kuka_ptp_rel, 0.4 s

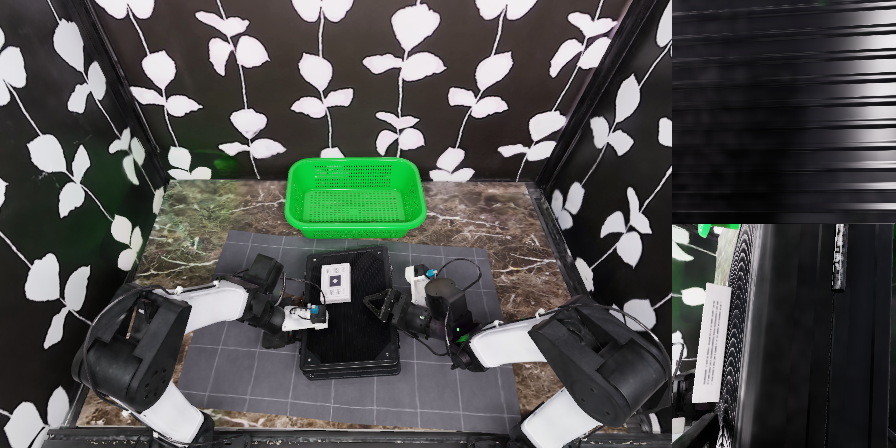R joints 34 92 23 39 -20 57, 283 -51 67, 50 73 -47, 6 -57 -82, 81. L joints -24 92 41 -25 28 67, 237 124 20, 1 -53 -85, -100 2 -3, 10. Camera -124 40 860, 63 1 -77, 1 -100 0

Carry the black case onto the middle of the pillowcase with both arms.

R: PTP_REL {A1 -0.17, A2 -1.24, A3 0.15, A4 -1.01, A5 -0.48, A6 1.97}
R: GRIP(93.2)
L: PTP_REL {A1 -0.94, A2 -0.35, A3 1.12, A4 -1.20, A5 -2.66, A6 -1.53}
L: GRIP(0.0)
